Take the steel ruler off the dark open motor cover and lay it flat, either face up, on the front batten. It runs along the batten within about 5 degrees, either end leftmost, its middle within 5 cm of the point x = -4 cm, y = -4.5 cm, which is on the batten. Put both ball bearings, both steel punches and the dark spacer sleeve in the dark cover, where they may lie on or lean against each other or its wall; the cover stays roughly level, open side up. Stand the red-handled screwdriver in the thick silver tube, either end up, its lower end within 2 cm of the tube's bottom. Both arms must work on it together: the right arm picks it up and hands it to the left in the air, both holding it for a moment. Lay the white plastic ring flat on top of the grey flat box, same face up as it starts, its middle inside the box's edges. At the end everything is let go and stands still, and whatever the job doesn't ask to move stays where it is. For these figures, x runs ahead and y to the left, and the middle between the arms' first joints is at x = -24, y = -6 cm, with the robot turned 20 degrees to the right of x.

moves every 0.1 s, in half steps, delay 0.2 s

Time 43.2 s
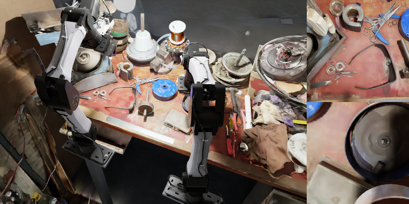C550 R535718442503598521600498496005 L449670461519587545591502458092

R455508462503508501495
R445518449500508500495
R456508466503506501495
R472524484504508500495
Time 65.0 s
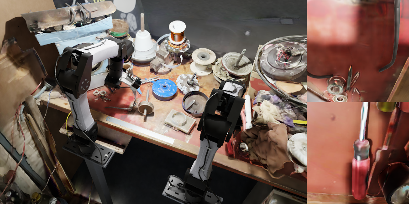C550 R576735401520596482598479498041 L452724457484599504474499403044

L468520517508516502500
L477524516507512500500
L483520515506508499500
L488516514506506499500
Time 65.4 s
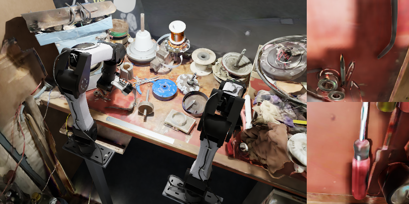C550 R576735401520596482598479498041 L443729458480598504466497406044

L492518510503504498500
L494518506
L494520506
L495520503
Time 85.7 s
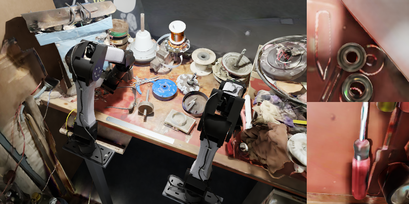C550 R576735401520596482598479498041 L438740473451587510523502597061

L495514503
L493514504
L493514504
L491516505
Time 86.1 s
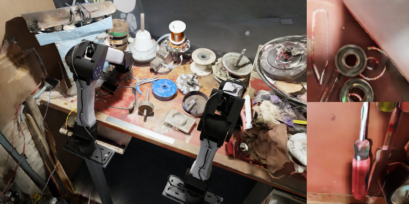C550 R576735401520596482598479498041 L437743473451587510522502597061

L493512504
L493514504
L493514504
L495514503
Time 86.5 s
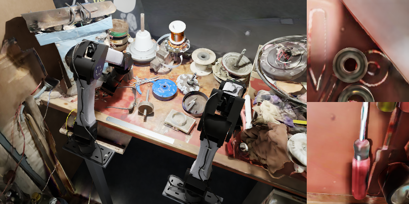C550 R576735401520596482598479498041 L436745473451587510522501598061

L498514504
L498516504
L499520503
L500526500
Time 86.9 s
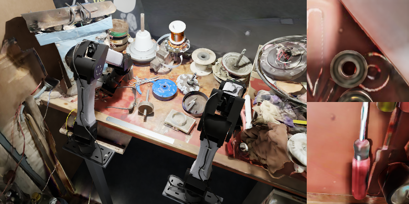C550 R576735401520596482598479498041 L436746473451587510522501598061

L501526497
L500500500500500500500
hold
hold
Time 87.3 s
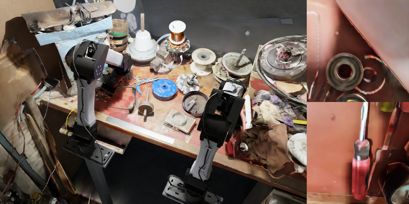C550 R576735401520596482598479498041 L435746474450586511522500598061

hold
L500502500500500500460
L500502500500500500460
L500502500500500500460
L501500502500500500470
L501502502499500498470
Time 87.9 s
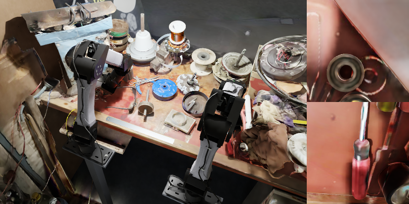C550 R576735401520596482598479498041 L435746474450586511522500598030

L501500502500500500470
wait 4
L512476497
L523450495
L530420496499508498490
L536394497501516497490
L536376494502530496490
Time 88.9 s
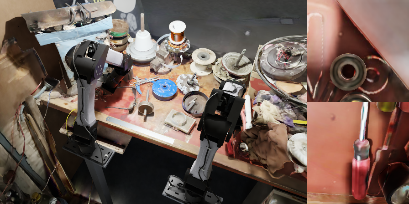C550 R576735401520596482598479498041 L436745474449585510522502597030

L534368491502542496490
L546386486499552498490
L556408484497558499490
L574436483497560502490
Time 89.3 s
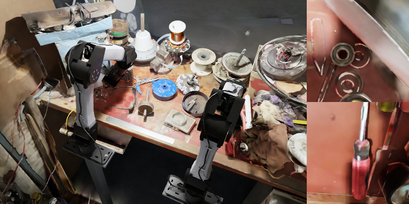C550 R576735401520596482598479498041 L441731474452586518535499594030

L586452483498562501490
L563462488499544498490
L562466490502542496490
L572468491504542495490
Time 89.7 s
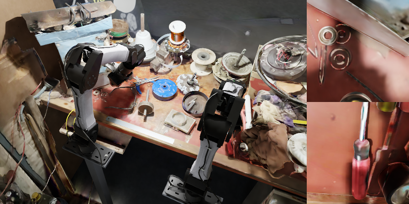C550 R576735401520596482598479498041 L454725471459586530563503578030

L564468494505536492490
L580470493506542491490
L586470495505544490490
L573470497507536489490
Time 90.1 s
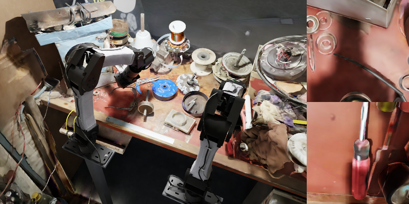C550 R576735401520596482598479498041 L461725469462586534574506567030

L586468495506542487490
L594468497506544487490
L583468498506538487490
L593468499505542485490
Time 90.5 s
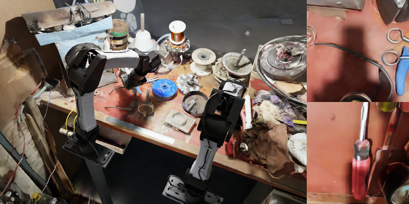C550 R576735401520596482598479498041 L471725466469586540586508550030

L602468501505546485490
L591468503505538485490
L600472500505544485490
L605476499503546486490
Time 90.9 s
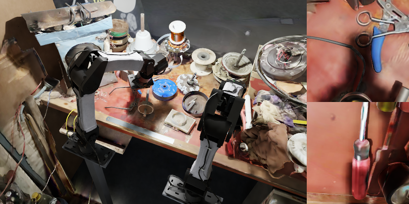C550 R576735401520596482598479498041 L480724464477586545594507534030

L592480498502540487490
L604478497501544486490
L610476496501548486490
L598476499503540486490
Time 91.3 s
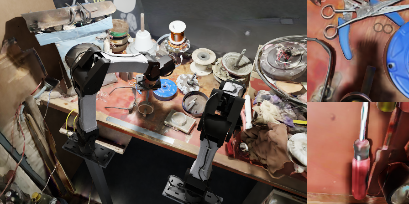C550 R576735401520596482598479498041 L490723463486587547598507516030

L605476495502544485490
L610476492501548486490
L598474496502542485490
L608472493502546485490
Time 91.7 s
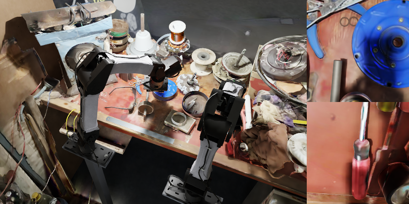C550 R576735401520596482598479498041 L500724461495588548600508497030

L614472491502550485490
L604470493502542485490
L611470491501546483490
L615470486500550484490
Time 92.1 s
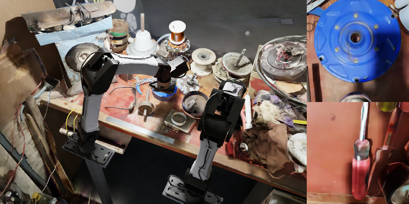C550 R576735401520596482598479498041 L512724459505588546597507475030

L604470490501542483490
L611470486501546483490
L616468483500552484490
L606466485501544483490
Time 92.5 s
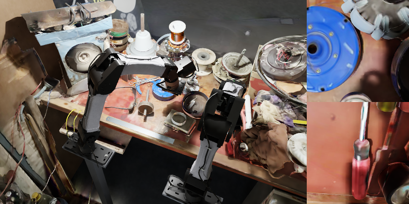C550 R576735401520596482598479498041 L521724458512589544591507460030

L611468482500548481490
L613472478500554484490
L603470484500544484490
L597480483500546484490
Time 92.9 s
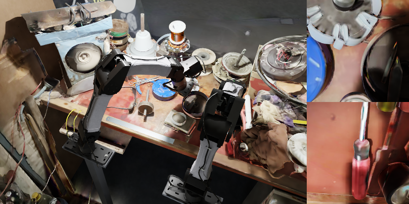C550 R576735401520596482598479498041 L532724457521590539582506443030

L592490481500546484490
L590514487498538482490
L591532491500528481490
L580546496500518481490
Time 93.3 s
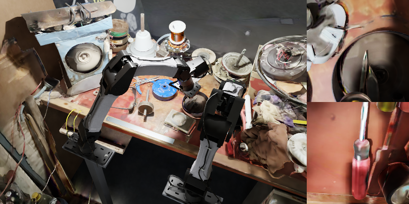C550 R576735401520596482598479498041 L540727456526591533571505430030

L572550498501514478490
L566538500503512477490
L556514496503510477514
L545500493502510480512
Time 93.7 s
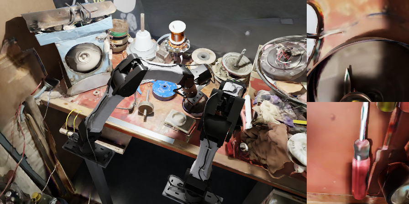C550 R576735401520596482598479498041 L545739456528591531567505426030

L536500490499510487510
L533496489499510487500
L535492488499510487500
L535488488499510487500
